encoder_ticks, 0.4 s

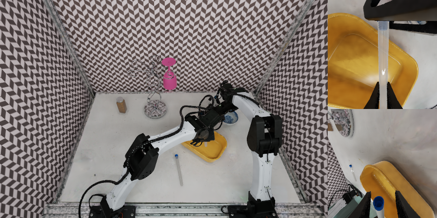R joints 7 128 111 -69 -37 9, 433 -149 104, -2 60 -80, -2 -80 -60, 42. L joints -55 128 114 -48 -5 -50, 327 -133 105, 33 -34 -88, -11 -94 32, 12. Camera -111 68 878, 63 1 -78, 0 -100 -1
2127,3499,3308,1260,1623,2145,42,1424,3499,3341,1503,1995,1476,12

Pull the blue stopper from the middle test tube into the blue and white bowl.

2132,3478,3295,1272,1630,2151,22,1424,3499,3341,1503,1995,1476,0
